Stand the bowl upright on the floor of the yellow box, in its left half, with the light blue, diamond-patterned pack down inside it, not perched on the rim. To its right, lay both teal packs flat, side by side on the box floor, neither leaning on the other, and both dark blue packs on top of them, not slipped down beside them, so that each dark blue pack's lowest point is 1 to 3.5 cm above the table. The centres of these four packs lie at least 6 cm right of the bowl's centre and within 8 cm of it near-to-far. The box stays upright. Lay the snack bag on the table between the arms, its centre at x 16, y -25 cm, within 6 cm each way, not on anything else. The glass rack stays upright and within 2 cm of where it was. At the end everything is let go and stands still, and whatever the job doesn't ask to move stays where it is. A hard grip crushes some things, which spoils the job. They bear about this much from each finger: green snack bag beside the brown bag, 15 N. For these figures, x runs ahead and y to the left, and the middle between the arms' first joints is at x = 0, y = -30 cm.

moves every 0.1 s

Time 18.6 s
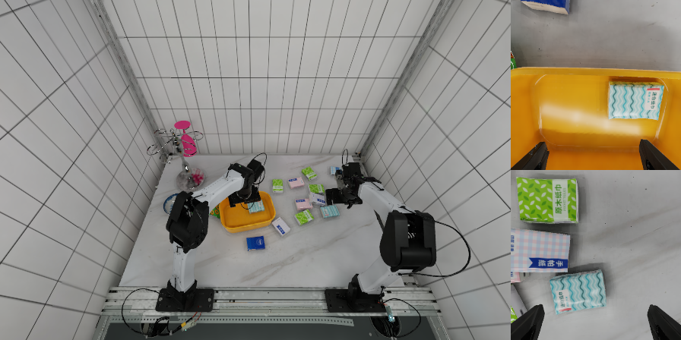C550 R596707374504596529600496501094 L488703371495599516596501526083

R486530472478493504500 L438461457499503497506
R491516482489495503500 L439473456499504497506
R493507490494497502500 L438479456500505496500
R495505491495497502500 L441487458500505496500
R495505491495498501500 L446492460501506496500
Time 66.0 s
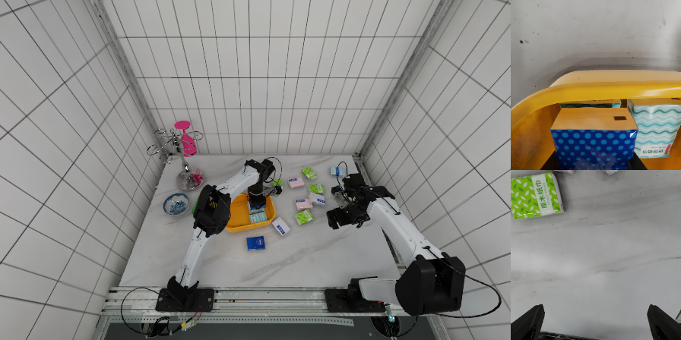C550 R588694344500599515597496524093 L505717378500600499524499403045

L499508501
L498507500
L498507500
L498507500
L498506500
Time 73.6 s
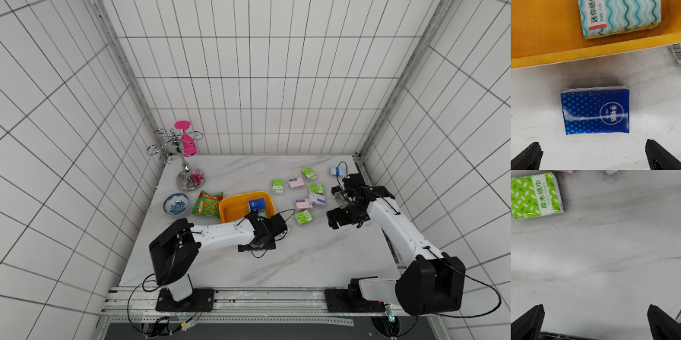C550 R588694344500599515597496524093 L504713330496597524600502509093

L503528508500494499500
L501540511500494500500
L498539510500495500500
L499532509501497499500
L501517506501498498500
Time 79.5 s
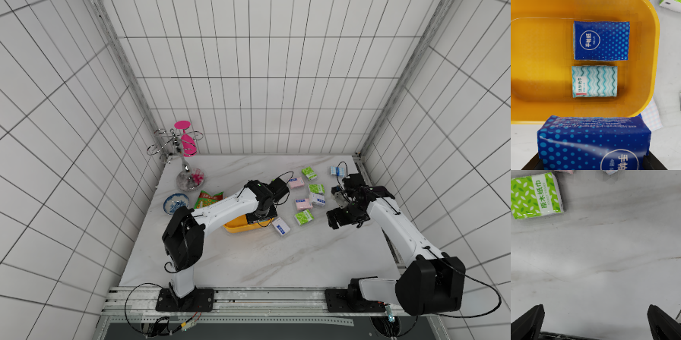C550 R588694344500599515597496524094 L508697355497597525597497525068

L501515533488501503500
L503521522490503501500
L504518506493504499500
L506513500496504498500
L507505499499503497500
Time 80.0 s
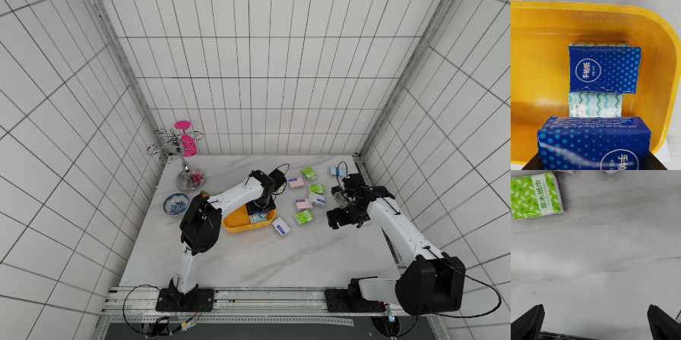C550 R588694344500599515597496524094 L508705363493599515596503526068

L506502499499503497500
L505501498499503498500
L505500498499503498500
L505499498499502498500
L504500498499502498500
L504500498499502498500
L504500498499502498500
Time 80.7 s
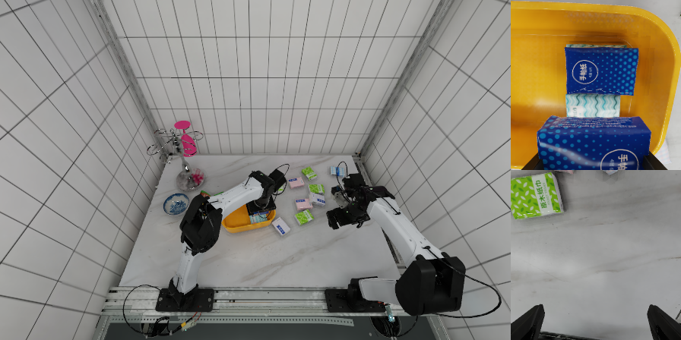C550 R588694344500599515597496524094 L508706363494599516597502526068

L504499497499502498500
L504499497498502498500
L504499497499502498500
L503499498
L503499498
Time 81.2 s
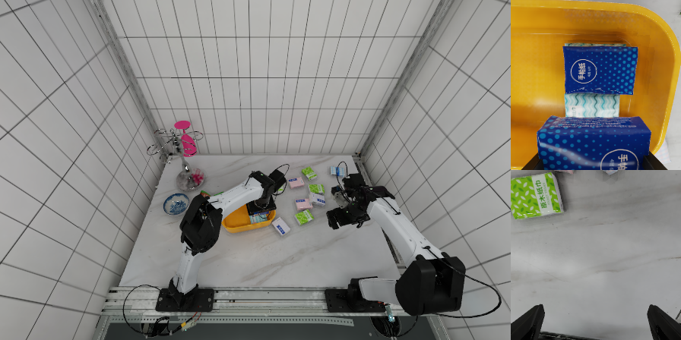C550 R588694344500599515597496524094 L508706363494599516597501526068

L503498498
L503498498
L503498498
L503498498
L503498498
L503498498
L503498498
L502498499
L501498499
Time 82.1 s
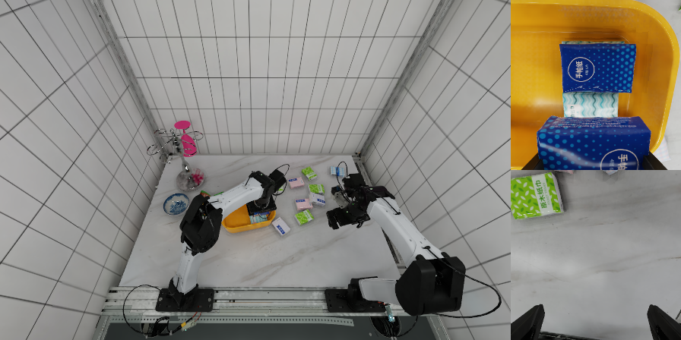C550 R588694344500599515597496524094 L509706363495599515597501525068

L501498499
L501498500
L501497500
L501497500
L501503500498500499500
L502509501496500499500
L502521501493500498500
L502532503492500499500
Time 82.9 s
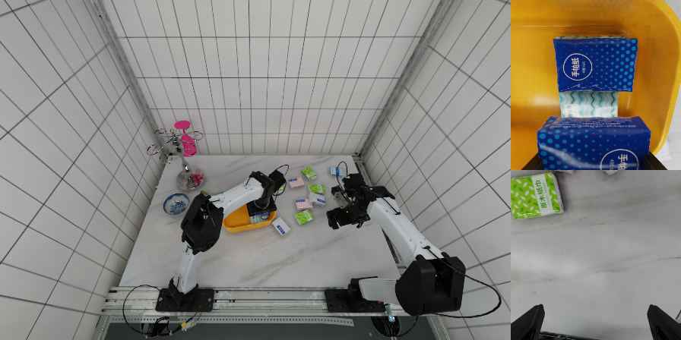C550 R588694344500599515597496524094 L509709362497599511597501524068

L502533503494500499500
L501529502496500499500
L501522501
L502517502
L500512503
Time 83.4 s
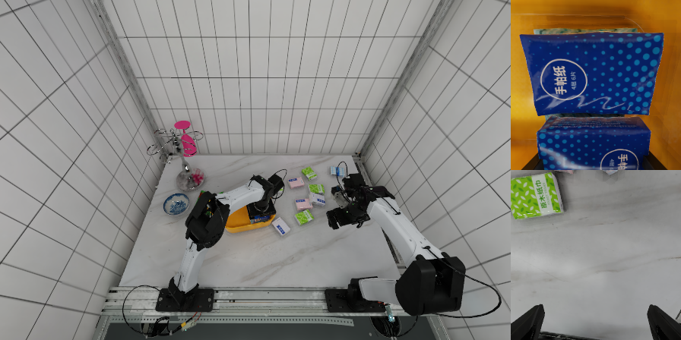C550 R588694344500599515597496524094 L510718362498600507597501524068

L499508502
L498505501
L498504501
L497505500
L498504500
L497504500
L498504500
L498504501
L498504501
L498504500
L498504501
L498504501
L498504500
L498504500
L498504501
L498504501
L498504501
L498504500
L498504500
L498503500
L498503500
L498503500
L498503500
L498503500
L498503500
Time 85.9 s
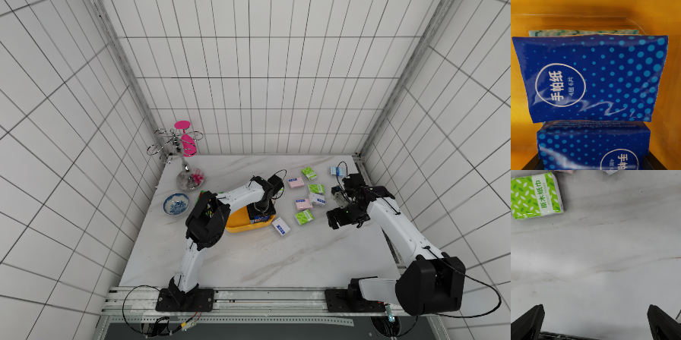C550 R588694344500599515597496524094 L510719363498600507597500524068

L499503500
hold
hold
hold
hold
L500500500500499500515
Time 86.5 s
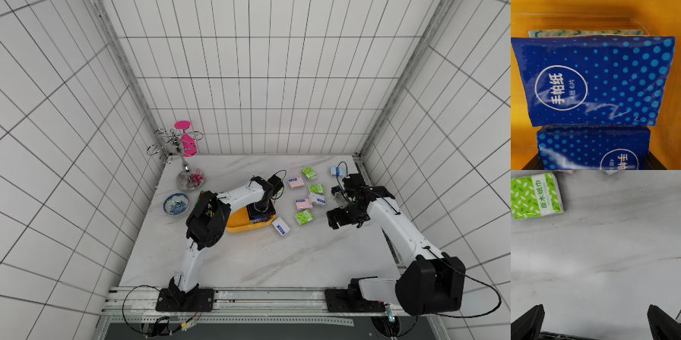C550 R588694344500599515597496524094 L509719363498600506597501524070

L500500500500499500515
L500499500500499500509
hold
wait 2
L500492500
L500485500
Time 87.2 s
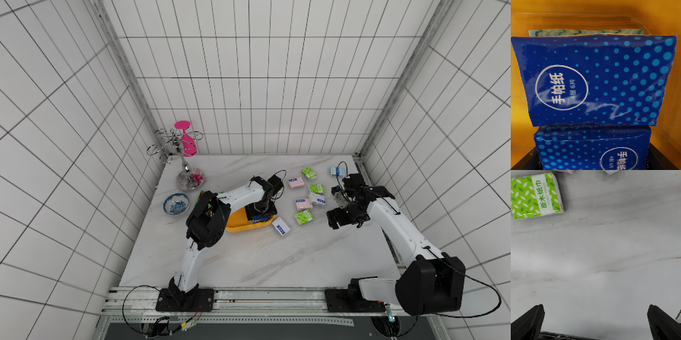C550 R588694344500599515597496524094 L509719363497600506597501524082

L492471500500503501500
L485458500501506502500
L462452499501516505495
L443446498501525508495
L427446498501533511494
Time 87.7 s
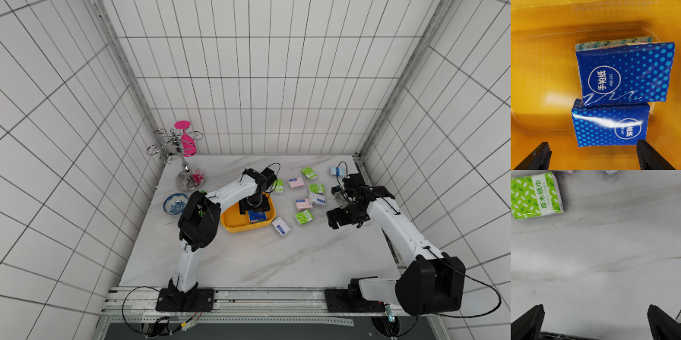C550 R588694344500599515597496524094 L499708364495600505599505512077

L418453495500537514494
L415465493498541516494
L415471492496544517494
L415477494495545517494
L415481495495546517494
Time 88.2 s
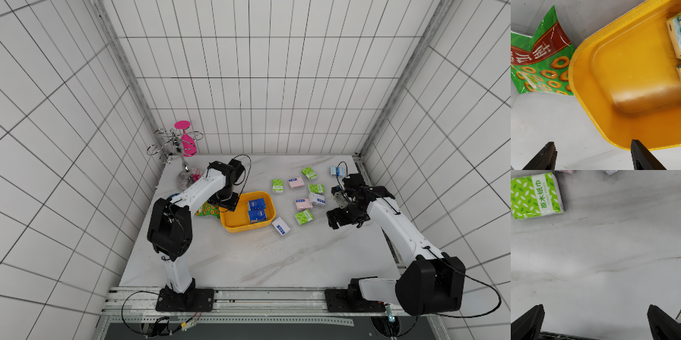C550 R588694344500599515597496524094 L466698362482598505593519469066

L416488496494546517494
L417493497493547517494
L423499502494545516494
L428503505494543515494
L443508508496535512494
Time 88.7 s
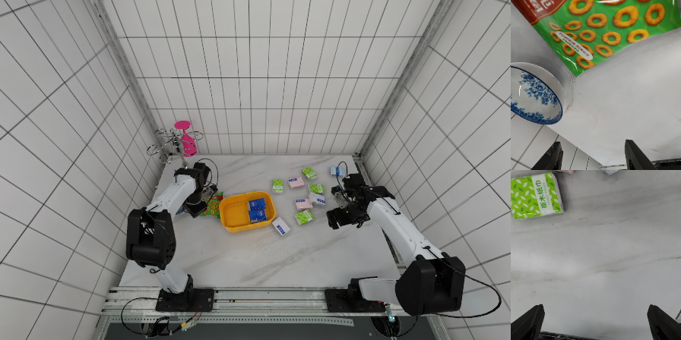C550 R588694344500599515597496524094 L436700359470595503569524432056

L455511511499529509494
L473510513502520506494
L484507513504514504494
L493500513506509503494
L497497510505505503494
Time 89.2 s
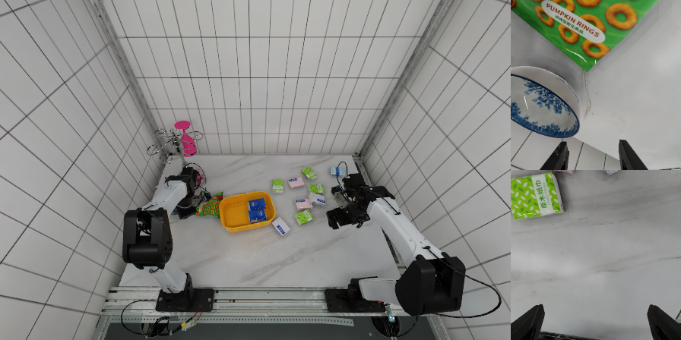C550 R588694344500599515597496524094 L425707361465594506550524417045

L498495507504503502494
L498494505504502502494
L498494504503502502494
L498494504503501502500
L498494503503501502500
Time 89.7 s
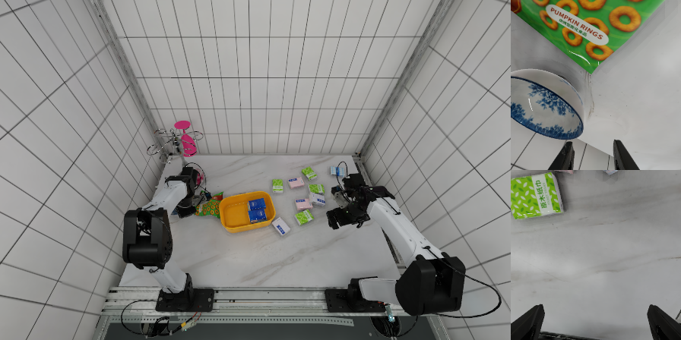C550 R588694344500599515597496524094 L424707361465593508549525416036

L499494503503501502500
L499494503503501502500
L499494503503501502500
L499494503503501501500
L499494503503501501500
L499494503503500501500
L499495502503500501500
L499495502503500501500
L499495502503500501500
L499495502
L499495501
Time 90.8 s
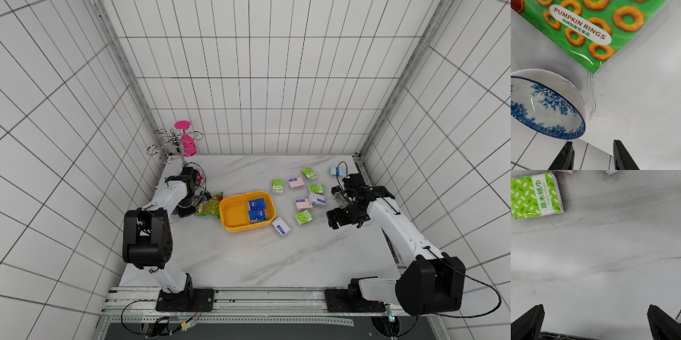C550 R588694344500599515597496524094 L424706362464593508548526416036

L500495501
L500495501
L500495501
L500495501
L500495501
L500495501
L500495501
L500495501
L500497501
hold
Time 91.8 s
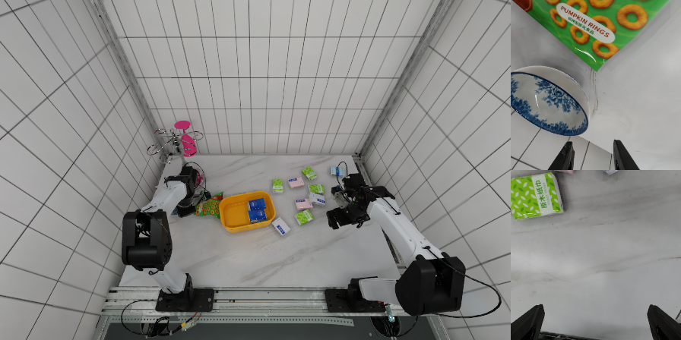C550 R588694344500599515597496524094 L424705362464593510548528417036

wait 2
L496503501
L491507502
L485517505
L480525506
L483530507
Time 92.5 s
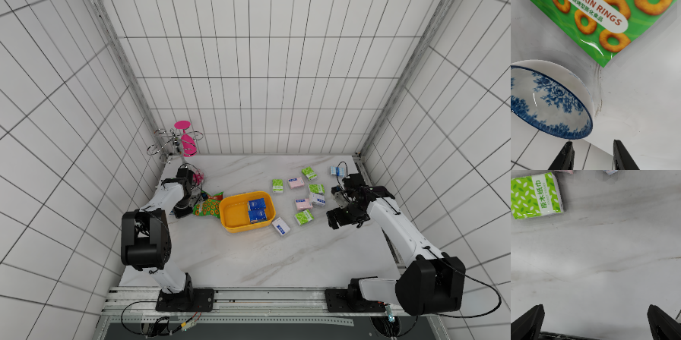C550 R588694344500599515597496524094 L419709362463592510549529418036

L487532508
L492526508
L494521508
L497515506
L498512504
